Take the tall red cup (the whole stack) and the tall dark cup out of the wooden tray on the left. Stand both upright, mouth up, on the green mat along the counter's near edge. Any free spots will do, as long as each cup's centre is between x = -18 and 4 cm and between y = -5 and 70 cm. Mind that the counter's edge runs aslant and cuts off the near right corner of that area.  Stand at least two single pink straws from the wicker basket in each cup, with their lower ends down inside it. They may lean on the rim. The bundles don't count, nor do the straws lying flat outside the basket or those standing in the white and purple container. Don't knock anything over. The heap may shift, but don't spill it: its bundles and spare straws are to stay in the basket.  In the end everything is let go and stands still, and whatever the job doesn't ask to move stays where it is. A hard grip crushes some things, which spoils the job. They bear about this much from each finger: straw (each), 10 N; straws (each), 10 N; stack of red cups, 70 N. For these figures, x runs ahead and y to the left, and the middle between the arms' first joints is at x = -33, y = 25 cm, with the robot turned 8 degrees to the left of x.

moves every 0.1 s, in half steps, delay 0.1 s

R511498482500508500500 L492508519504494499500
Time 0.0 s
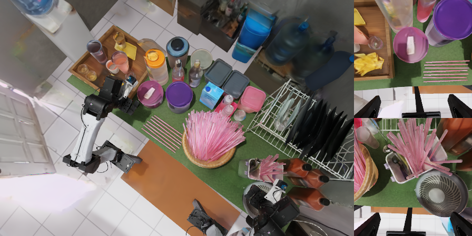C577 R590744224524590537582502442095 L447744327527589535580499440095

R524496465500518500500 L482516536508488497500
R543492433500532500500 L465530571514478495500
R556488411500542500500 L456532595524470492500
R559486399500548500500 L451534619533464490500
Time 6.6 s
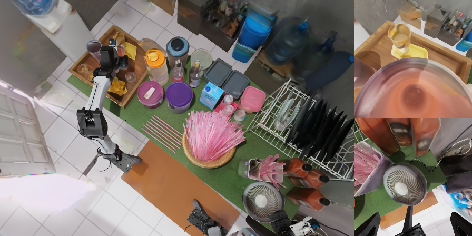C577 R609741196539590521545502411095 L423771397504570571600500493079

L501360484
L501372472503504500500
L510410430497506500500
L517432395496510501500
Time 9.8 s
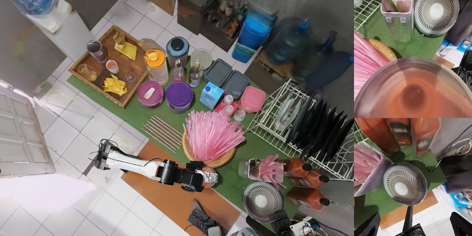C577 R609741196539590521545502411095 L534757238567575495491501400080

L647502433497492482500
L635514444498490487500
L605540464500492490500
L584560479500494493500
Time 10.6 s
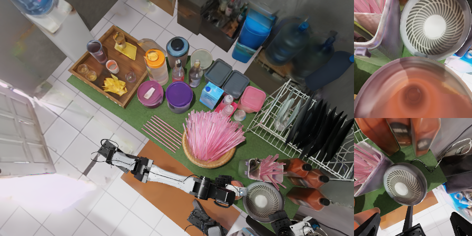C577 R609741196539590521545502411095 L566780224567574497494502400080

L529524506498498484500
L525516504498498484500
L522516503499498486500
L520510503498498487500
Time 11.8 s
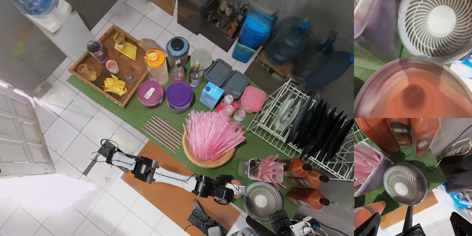C577 R609741196539590521545502411095 L569788225571570497495500400079

L502490503
L502490503
L501490502
L501490502
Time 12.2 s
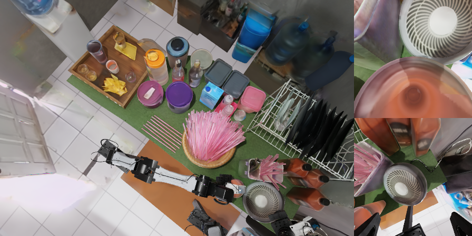C577 R609741196539590521545502411095 L570788225572570498496501400079

L500492500
L500492497
L500492497
L500492497
L500492497
L500492497
L500492497
L500492497
L500492497499502498516
L500492500499502498516
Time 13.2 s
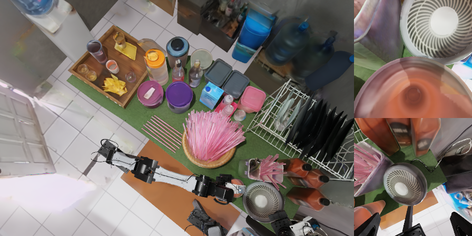C577 R609741196539590521545502411095 L570788225572570498496501400084

L499494498499502498511
L497496500
L496500501
L496506501
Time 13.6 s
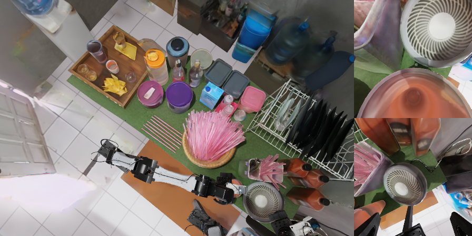C577 R609741196539590521545502411095 L570786225573568498496501400094

L478494501
L461478502
L447458502
L442440499
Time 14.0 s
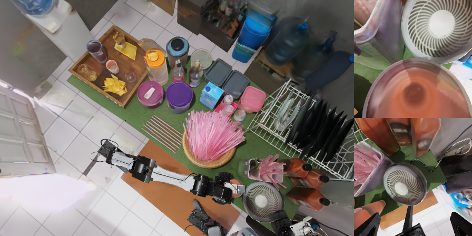C577 R609741196539590521545502411095 L567785226573569498495501400094

L440432500
L439434495
L448426494502498509500
L456418498503498510500
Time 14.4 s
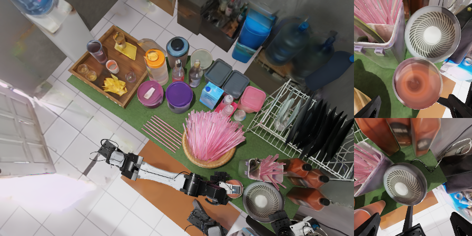C577 R609741196539590521545502411095 L559767226575566496494500400094

L450412510503496510500
L437412522503496510500
L401442549504496512500
L377458567504496512500
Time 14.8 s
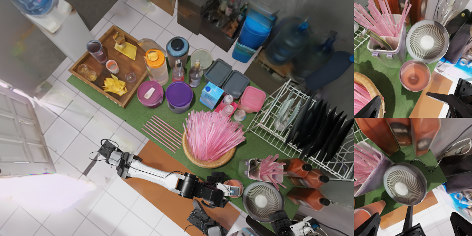C577 R609741196539590521545502411095 L552750228576565496494500400094

L353480584503496510500
L352490596502496509500
L355500596502498509500
L361502588500498507500
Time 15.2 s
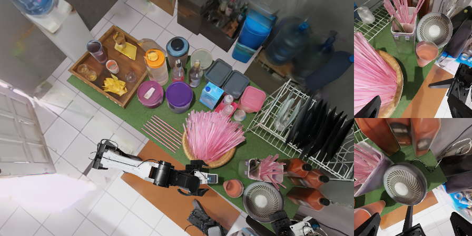C577 R609741196539590521545502411095 L526743244575566499498501400094

L361508588502494509500
L360514590501490512500
L360520597501482512500
L363526600501474514500
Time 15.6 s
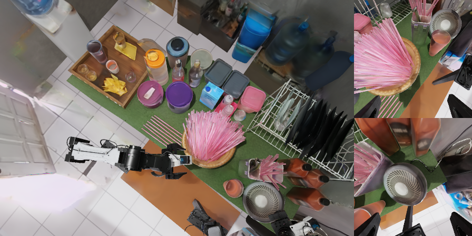C577 R609741196539590521545502411095 L503738261577563505506500400094

L365534606499462516500
L367538609498454517500
R482500516502492499460 L369544615496444518500
R465498534503486498460 L370548617494436519500
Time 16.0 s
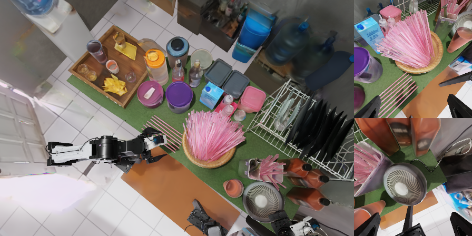C577 R609741196539590521545502411077 L480737280575562524530500405094

R432496563504472495460 L373548620492430519500
R403494587507462492462 L374548622492426519500
R387492599508458491471 L374544622489426516500
R385492601510460490490 L379546615488430514500
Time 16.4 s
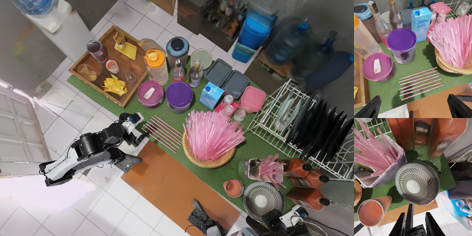C577 R595740209536588532563502422019 L457739302556562555570500429094

R391498601508464491500 L383544615488436511500
R397502602507466492500 L391540614488442507500
R406506605505472494500 L401536621490448503500
R413508607505478494500 L409536635491454502500
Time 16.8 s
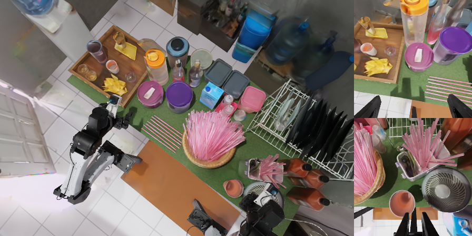C577 R575739228528585545583502445019 L434743321525566571594501466094

R422516613504484495500 L414540646493460500500
R428524621500490497500 L414540652497462500500
R437532627496496498500 L416542658500466497500
R441530631499498498500 L416542662503470498500
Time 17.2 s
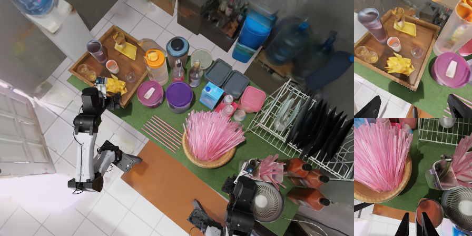C577 R559744247521586547591500459019 L418750343506570571600501491094

R447528629502502499500 L417540667506474498500
R451530624504502499500 L419536673506476498500
R458542611506504498500 L421526671510478500500
R465552601506506498500 L423524665510478500500
